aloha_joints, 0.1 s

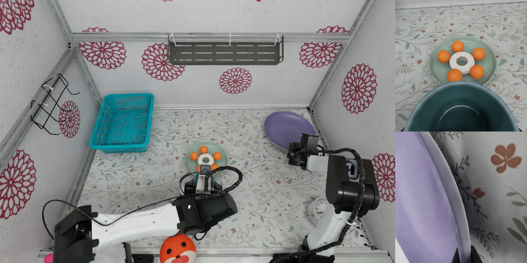R joints -10 112 54 11 -2 91, 461 -386 26, 70 -10 -70, -69 13 -71, 8. L joints -72 83 58 -33 -52 -51, 223 33 183, 86 -7 -51, -9 -100 -2, 72. Camera -109 53 880, 63 0 -78, 0 -100 0
[-1.251, 1.441, 1.015, -0.578, -0.902, -0.892, 0.79, -0.182, 1.947, 0.948, 0.185, -0.039, 1.584, 0.09]

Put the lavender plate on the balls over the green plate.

[-1.251, 1.441, 1.015, -0.578, -0.902, -0.892, 0.67, -0.181, 1.946, 0.945, 0.194, -0.037, 1.587, 0.00]
